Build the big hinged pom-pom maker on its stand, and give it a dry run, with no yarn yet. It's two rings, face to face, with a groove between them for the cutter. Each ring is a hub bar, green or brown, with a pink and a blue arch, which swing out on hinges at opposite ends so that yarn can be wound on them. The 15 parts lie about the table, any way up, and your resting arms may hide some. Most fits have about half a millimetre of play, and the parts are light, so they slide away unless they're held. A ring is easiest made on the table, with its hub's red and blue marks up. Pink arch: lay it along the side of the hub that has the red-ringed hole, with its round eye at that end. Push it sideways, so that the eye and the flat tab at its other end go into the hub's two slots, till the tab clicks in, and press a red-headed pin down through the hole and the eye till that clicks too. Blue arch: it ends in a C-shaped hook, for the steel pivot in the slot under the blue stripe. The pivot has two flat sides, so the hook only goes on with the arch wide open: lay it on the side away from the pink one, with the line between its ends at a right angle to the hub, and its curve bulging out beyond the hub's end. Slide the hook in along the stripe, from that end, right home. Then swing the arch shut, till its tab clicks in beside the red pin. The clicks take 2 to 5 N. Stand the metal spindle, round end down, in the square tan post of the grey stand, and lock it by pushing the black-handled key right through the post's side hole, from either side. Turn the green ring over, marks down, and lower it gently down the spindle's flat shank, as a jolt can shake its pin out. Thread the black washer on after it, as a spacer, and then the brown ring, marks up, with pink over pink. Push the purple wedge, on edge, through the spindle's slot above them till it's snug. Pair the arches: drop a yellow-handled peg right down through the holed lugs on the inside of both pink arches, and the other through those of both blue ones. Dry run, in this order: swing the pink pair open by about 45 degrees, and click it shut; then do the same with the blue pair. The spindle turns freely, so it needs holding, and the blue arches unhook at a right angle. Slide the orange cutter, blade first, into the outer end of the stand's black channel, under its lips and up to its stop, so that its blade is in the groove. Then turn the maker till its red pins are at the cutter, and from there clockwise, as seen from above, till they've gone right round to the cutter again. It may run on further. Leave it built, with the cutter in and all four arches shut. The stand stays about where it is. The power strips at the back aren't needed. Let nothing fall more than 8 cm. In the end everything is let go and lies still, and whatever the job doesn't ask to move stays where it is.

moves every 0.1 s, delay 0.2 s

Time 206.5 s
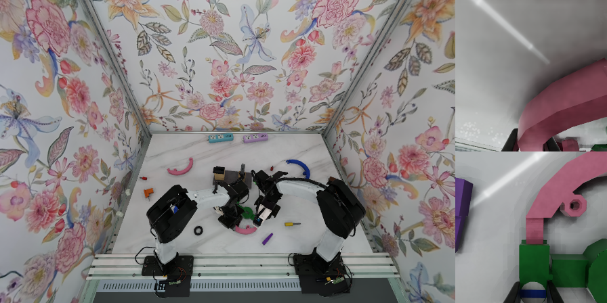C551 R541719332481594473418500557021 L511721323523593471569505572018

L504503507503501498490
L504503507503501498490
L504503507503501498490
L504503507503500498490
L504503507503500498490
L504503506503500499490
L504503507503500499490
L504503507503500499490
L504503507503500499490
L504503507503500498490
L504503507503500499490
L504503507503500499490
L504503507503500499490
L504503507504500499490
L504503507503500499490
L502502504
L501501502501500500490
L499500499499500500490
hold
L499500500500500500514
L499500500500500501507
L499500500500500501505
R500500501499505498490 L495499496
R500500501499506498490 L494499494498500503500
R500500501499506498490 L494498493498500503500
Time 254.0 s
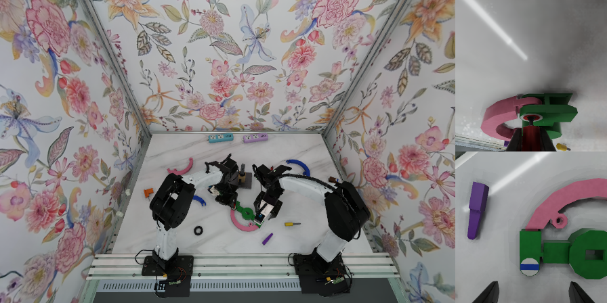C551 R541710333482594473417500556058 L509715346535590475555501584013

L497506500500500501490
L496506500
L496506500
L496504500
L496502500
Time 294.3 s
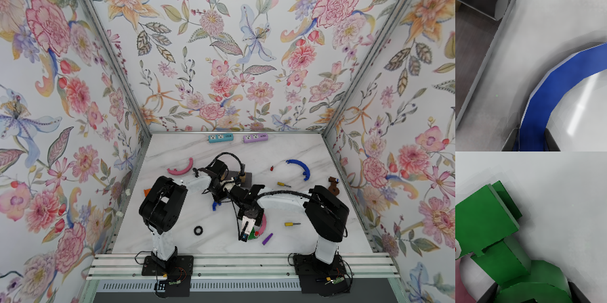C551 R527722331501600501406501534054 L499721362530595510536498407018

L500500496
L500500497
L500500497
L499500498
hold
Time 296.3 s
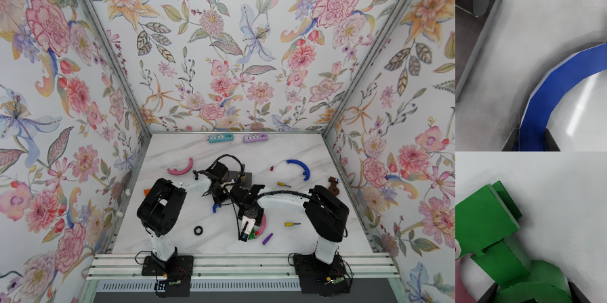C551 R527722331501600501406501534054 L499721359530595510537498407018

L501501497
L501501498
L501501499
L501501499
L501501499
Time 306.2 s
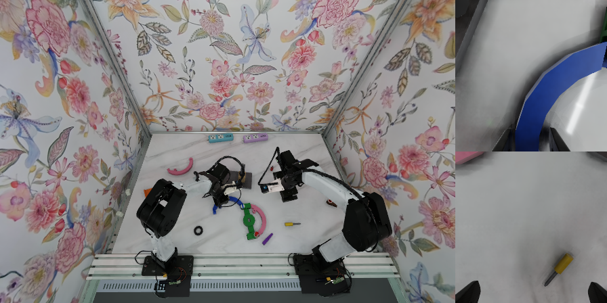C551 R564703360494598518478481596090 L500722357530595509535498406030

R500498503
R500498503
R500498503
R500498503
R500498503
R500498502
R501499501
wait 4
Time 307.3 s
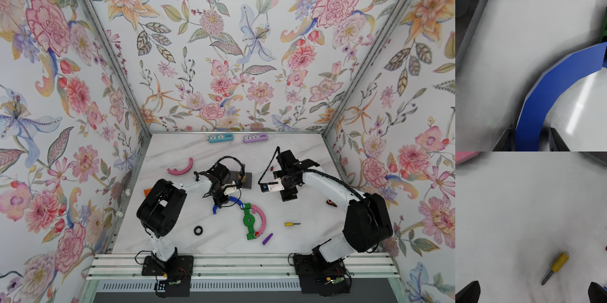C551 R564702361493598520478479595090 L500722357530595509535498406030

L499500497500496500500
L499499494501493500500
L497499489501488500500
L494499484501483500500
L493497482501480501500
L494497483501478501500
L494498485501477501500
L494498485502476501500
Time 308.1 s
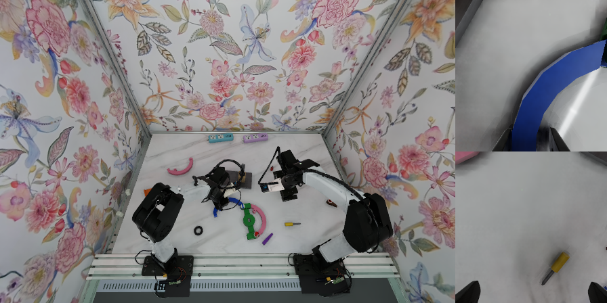C551 R564702361493598520479479595090 L499722354530595513546497411030

L494497485502476501500
L495497485502476501500
L495497486502475501500
L495498486502475500500
L496498486502474500500
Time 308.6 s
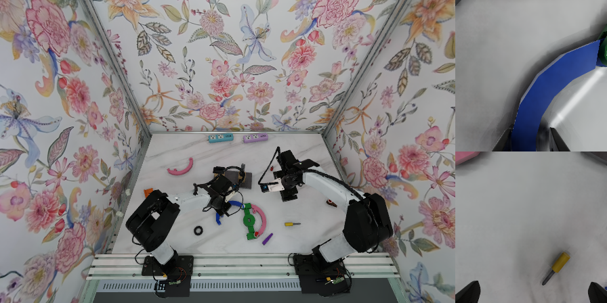C551 R564702361493598520479479595090 L499722347524595519567498426030

L496498486502474500500
L496498487502474501500
L495499486502474501500
L494499485502474502500
L493499485502475502500
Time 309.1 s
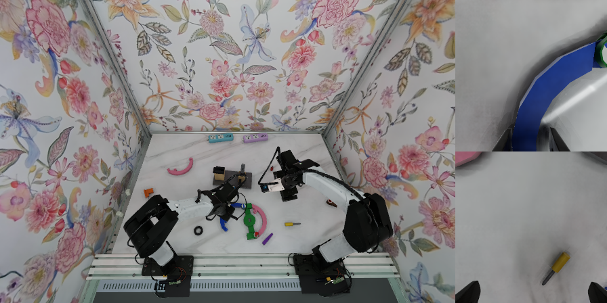C551 R564702361493598520479479595090 L501722342520595524582497443030

L491498489502480502500
L491498492502482502500
L491498494503483503500
L493497493503483503500
L493497494502486503500
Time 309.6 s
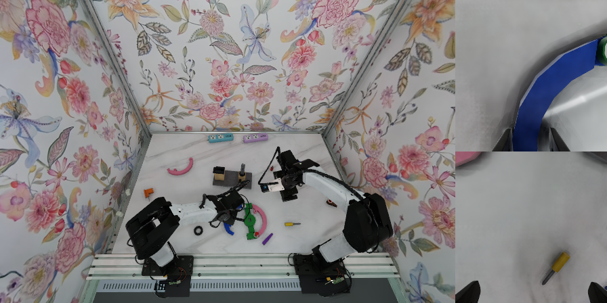C551 R564702361493598520479479595090 L502722338515595527593496463030

L494497495502486503500
L495498496503485503500
L495499496503488504500
L494499498503491504500
L492499501503494504500
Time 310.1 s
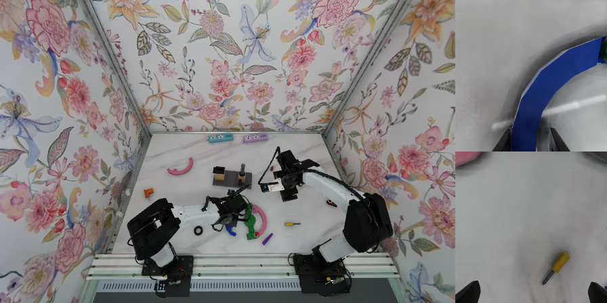C551 R564702361493598520479479595090 L503722334511595528597496478030

L492498502503496504500
L492499502503497504500
L492499502504497504500
L492499502504497504500
L492499502503497504500
L492499501503498504500
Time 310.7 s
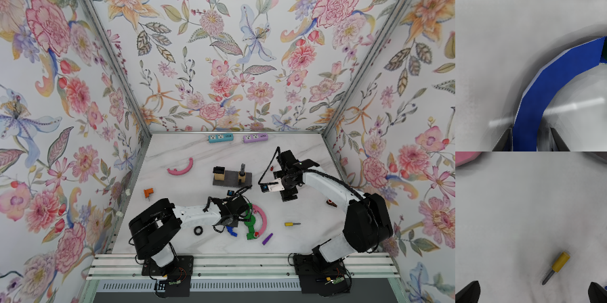C551 R564702361493598520479479595090 L503722334509595528598496482030

L493499501503498504500
L492499501503498504500
L493499502503498504500
L492499501503498504500
L492499501503498504500
L492499501503498504500
L493499501503498504500
L492499501503498504500
L494499501503498503500
L494499501503498503500
L495499501503498503500
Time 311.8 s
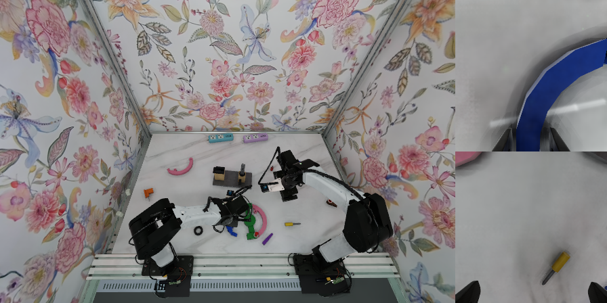C551 R564702361493598520479479595090 L503722334508595529598497483030

L495499500502499503500
L495499500502499502500
L495499500502499502500
L495499500502499502500
L495499500502499502500
L495499500502499502500
L496499500502499502500
L496499500
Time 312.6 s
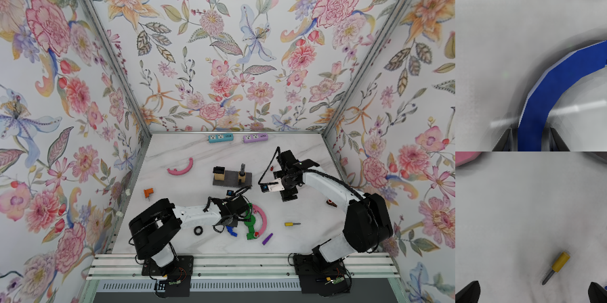C551 R564702361493598520479479595090 L503722334508595530599497483030

L497500500
L497500500
L498500499
L498500499
L499500497500497501500
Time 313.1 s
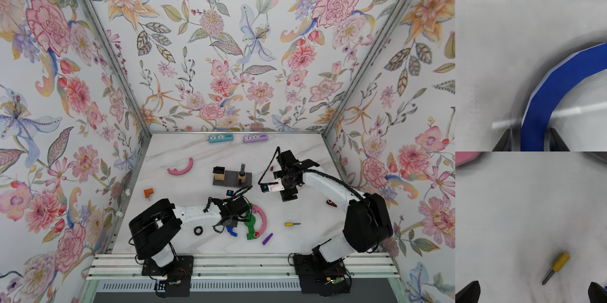C551 R564702361493598520479479595090 L502721335506595531599499484030

L501500494500495501500
L504500491500490501500
L507500491500485500500
L508500492500481500500
L507501492500479500500
L507501492500478501500
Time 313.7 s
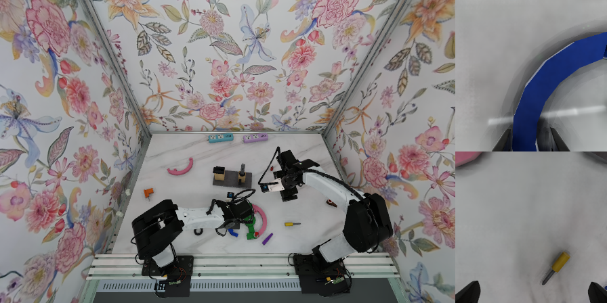C551 R564702361493598520479479595090 L504721332504595531599499490030

L506500493500478501500
L503500495500483501500
L500500496500485501500
L499501496500486502500
L502502496500486503500
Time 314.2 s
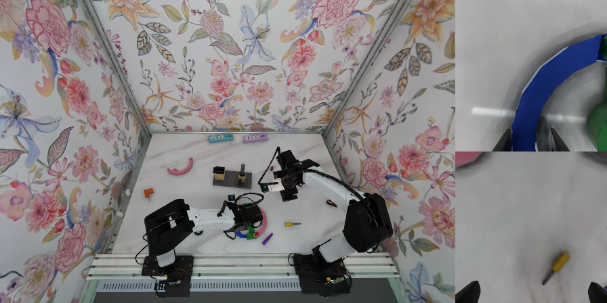C551 R564702361493598520479479595090 L509721329498595532599498512030

L501502496500489503500
L500502497500489502500
L499501496500488502500
L499502497500491503500
L498502498500494503500
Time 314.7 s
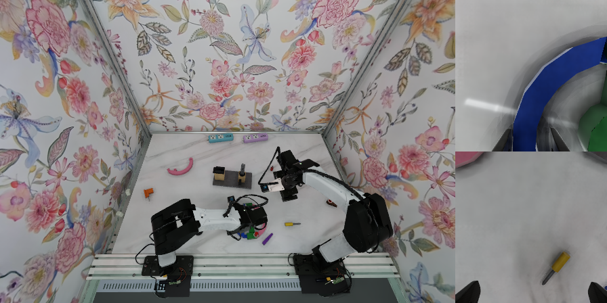C551 R564702361493598520479479595090 L511721327494595531596497527030

L497502499500497503500
L496501500500498502500
L496501500
L496502500
L496502500
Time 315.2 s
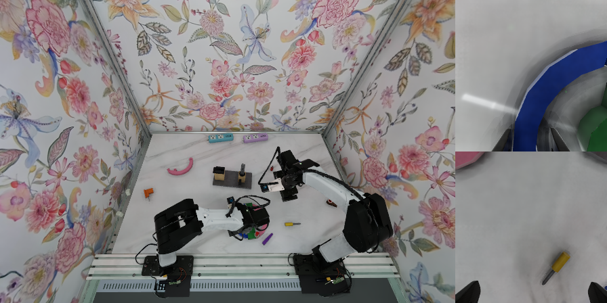C551 R564702361493598520479479595090 L511721327492595530594497533030

L496502500
L496501500
L496501500
L496502500
L496502500
L496501500
L496501500
L496502500
L496501500
L496502500
L496501500
L496501500500500503523
L496501500500500503523
L496501500500500503512
L497502500
L497502500
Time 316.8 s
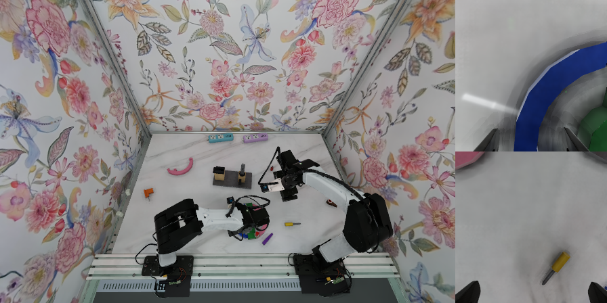C551 R564702361493598520479479595090 L511721327492595530594498534052

L498501500
hold
hold
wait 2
L499494499
L500487497
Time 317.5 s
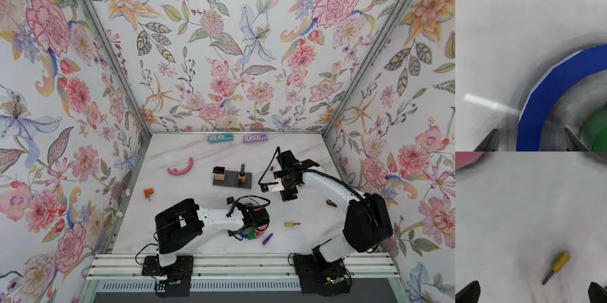C551 R564702361493598520479479595090 L511721327490595530594499534052

L501474495
L502463494499500499500
L509463490494499497500
L515466486490498495500
L521480480485497494500
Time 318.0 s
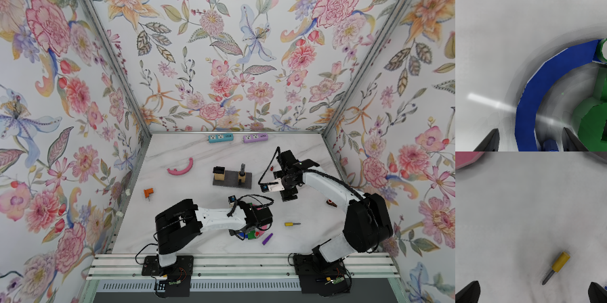C551 R564702361493598520479479595090 L512715326489595530594500533052

L520494477482498495500
L517505476481498497500
L511509479484499499500
L508510483488499498500
L507509487490499498500
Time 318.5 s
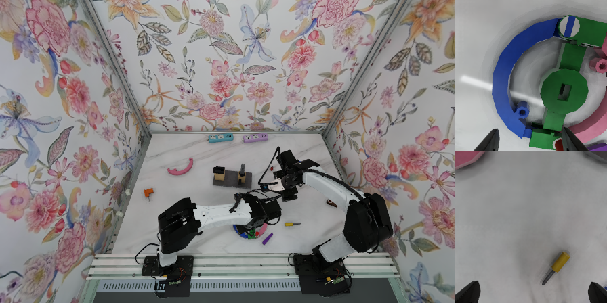C551 R564702361493598520479479595090 L521708322495598518593498536052

L507510489492499497500
L508511491493499497500
L508509492494499497500
L506510493495499497540
L505511494496500498540
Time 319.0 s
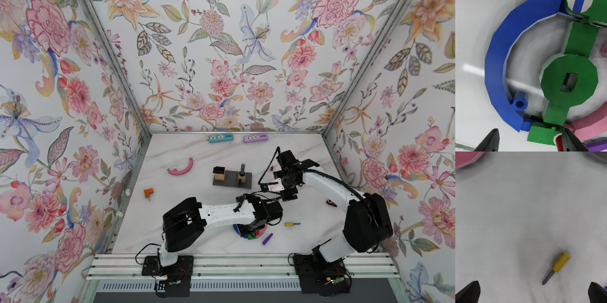C551 R564702361493598520479479595090 L523711320495599510593500537052

L504512495496500498524
L502511494496500499500
L500510494496500499500
L499508494496500499500
L498507494496500499500
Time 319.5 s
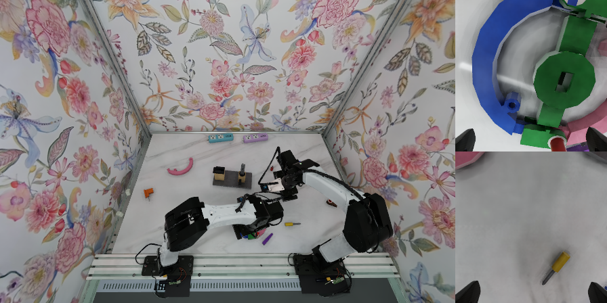C551 R564702361493598520479479595090 L524713320497599510593499537093

L498507494496500499500
L498506494496500500500
L498506494496500500500
L498506494497500500500
L498506494497500500500
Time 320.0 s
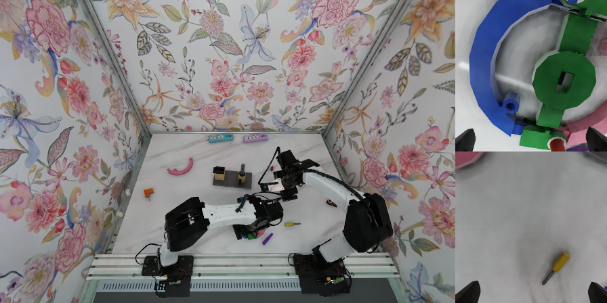C551 R564702361493598520479479595090 L525714320497600509593499537093

L498506494496500500500
L498506494497500500500
L498506494497500500500
L498506494496500500500
L498506494497500500500
L498506494497500500500
L498506494497500500500
L498506494496500500500
L498506494496500500500
L498505495497500500500
L498505495
L498505496
L498505496
L498504496
L498505496
L498505496
L498505496
L498504496
L498504496
L499503496
L499503497
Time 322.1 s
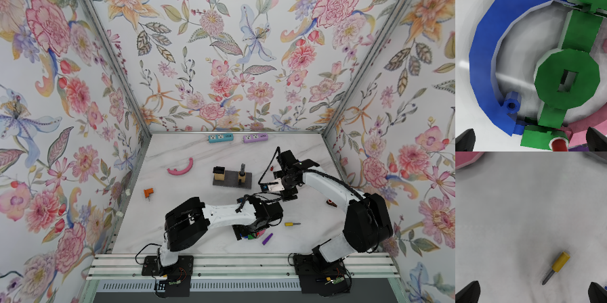C551 R564702361493598520479479595090 L524714319497600508593499537093

L499503497
L499505497
L500507497
L500511497
L500514497
L500512497
L500511497
L501510497
